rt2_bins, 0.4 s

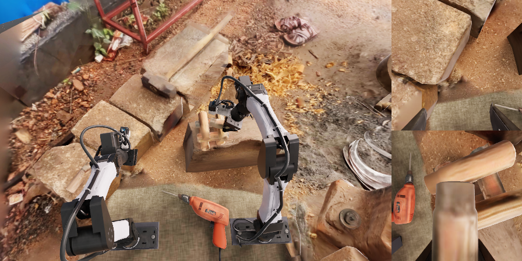R 405 -140 444, 4 38 -93, 95 -30 -8, 40. L 323 279 384, 52 -1 -85, -13 -99 -7, 66. Camera -87 -8 1310, 48 -1 -88, -4 -100 -1

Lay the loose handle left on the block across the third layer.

0 129 152 130 129 126 171 255 100 209 111 129 117 105 72
